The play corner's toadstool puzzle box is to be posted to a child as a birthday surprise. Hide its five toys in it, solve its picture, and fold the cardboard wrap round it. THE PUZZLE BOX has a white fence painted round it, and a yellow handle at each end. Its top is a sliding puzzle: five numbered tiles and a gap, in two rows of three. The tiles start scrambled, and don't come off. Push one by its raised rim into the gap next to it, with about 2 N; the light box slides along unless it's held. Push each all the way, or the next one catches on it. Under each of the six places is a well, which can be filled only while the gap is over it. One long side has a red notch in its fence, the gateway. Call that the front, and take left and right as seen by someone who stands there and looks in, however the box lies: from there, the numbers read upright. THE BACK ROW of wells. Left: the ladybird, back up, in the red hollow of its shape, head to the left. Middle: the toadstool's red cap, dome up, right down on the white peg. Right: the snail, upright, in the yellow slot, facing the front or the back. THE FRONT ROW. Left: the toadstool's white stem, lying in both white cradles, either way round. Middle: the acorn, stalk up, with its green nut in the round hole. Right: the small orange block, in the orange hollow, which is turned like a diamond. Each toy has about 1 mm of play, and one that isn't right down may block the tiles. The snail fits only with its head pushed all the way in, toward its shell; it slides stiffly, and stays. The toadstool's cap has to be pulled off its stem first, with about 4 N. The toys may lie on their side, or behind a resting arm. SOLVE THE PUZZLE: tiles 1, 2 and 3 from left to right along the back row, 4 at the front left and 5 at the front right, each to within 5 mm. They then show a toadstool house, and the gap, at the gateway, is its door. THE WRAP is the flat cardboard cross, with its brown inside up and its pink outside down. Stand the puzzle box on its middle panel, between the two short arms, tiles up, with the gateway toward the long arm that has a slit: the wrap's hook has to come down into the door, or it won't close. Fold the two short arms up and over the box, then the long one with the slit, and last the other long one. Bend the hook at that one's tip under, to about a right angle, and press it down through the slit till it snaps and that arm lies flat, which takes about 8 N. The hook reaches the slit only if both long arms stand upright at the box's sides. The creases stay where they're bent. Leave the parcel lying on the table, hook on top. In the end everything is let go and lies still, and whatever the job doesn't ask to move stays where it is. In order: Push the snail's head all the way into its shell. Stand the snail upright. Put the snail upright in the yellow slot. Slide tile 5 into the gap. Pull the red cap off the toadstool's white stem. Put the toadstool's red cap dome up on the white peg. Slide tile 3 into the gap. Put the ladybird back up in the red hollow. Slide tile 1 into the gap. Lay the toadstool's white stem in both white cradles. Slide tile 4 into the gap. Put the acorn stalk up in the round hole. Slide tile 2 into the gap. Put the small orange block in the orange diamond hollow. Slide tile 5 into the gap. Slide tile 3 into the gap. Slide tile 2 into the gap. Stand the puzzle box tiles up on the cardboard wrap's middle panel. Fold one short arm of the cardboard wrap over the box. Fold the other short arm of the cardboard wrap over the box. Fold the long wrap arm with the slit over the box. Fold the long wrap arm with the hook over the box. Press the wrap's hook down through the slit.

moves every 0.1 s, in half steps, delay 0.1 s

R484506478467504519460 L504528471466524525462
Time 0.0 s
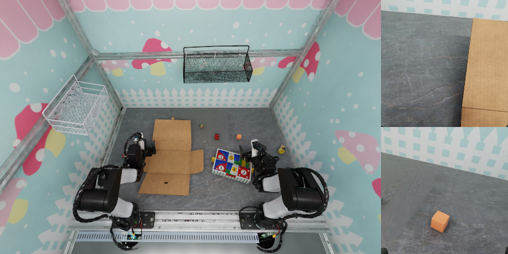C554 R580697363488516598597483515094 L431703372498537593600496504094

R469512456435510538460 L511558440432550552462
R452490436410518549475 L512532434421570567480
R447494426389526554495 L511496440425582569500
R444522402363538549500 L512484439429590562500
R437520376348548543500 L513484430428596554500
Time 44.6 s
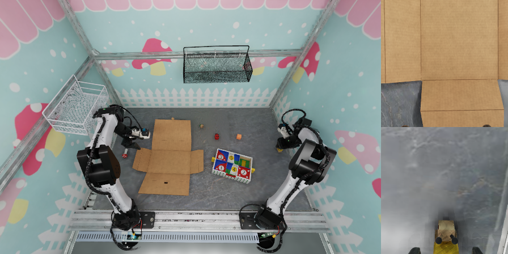C554 R636716369500596527599497511042 L432687358542591498493501400057

R496512498
R496510498
R496510498
R496510498
R496510498
R496510498
R496510498
R496508498
R498504499
hold
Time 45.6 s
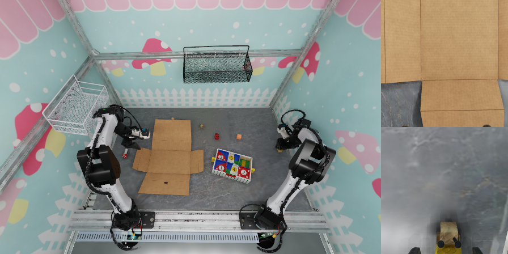C554 R636717368499597526599498511042 L432687358542591498493501400056

hold
R500500500500500500495
R500500500500500500495
R500502500500500500490
R500502500500500500490
R500502500500500500490
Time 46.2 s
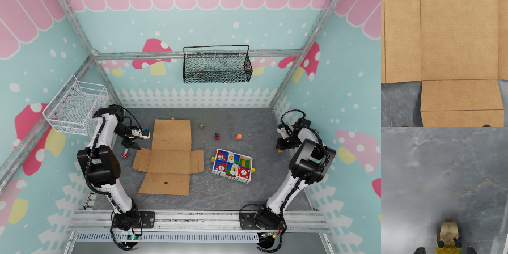C554 R636717368499597526599498511029 L432687358542591498493501400057

R500500500500500500490
R499502497500500500490
R499502497499500502490
R499502497499500502490
R498502499499500502490
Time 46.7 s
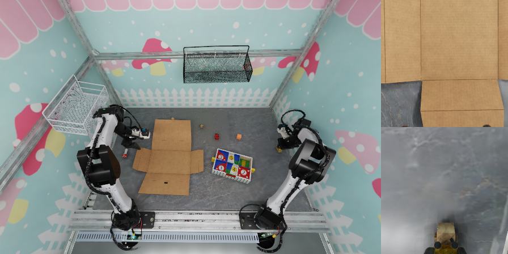C554 R636717369499597526599498511019 L432687358542591498493501400057

R498500499500500500495
R498502499499500502495
R498502499499500502495
R499500497499500502505
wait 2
R491472484494504503500
R480440469487510507500
R461402463486520506500
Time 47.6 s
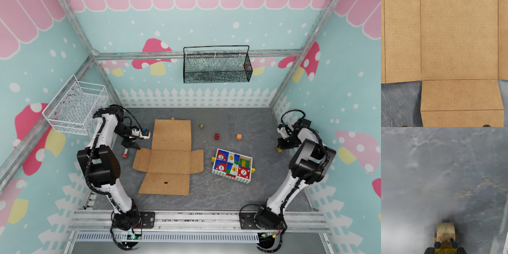C554 R635717367497597523599501510019 L432687358542591498493501400057

R447366467488528501500
R419376466493536492500
R397400459498540487500
R379444438493544487500
R375476424490546490500
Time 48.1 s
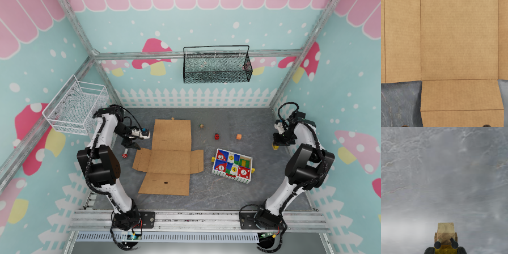C554 R615701362500598519600501495019 L432687358542591498493501400057

R381486425491550486500
R387482428495550484500
R389476436503548481500
R392476440508546481500
R407486446508534484500
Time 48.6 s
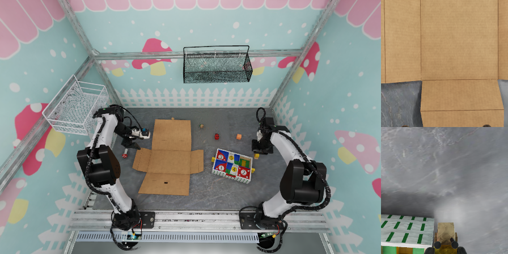C554 R585702348507599512597495477019 L432687358542591498493501400057

R422496454508522486500
R468496471507516488500
R499490488507514488500
R521482500508514489500
R521480502509510491500
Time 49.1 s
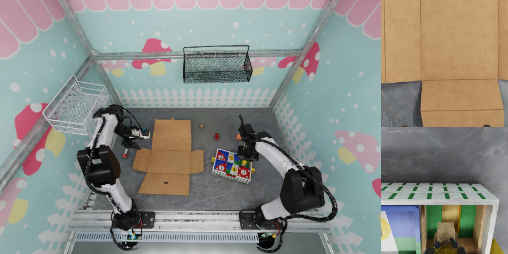C554 R573704342511599511596492472019 L432687358542591498493501400057

R520480504509506491500
R519480503506504492500
R519480503506504492500
R519480503507504490500
R519480503507504490500
R519480503506504492500
R517480502506502492500
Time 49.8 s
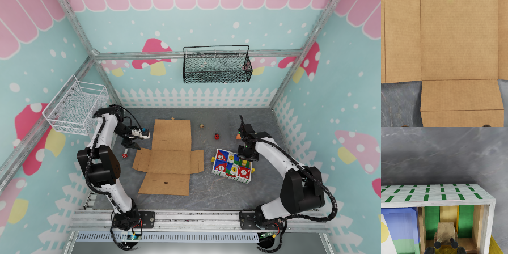C554 R573704342512599511595492470020 L432687358542591498493501400056

R517480502506502492500
R517480502506502492500
R517480502506502492500
R517480502506502492500
R515480501506502492500
R512484502506502494500
R508490502
R506494501
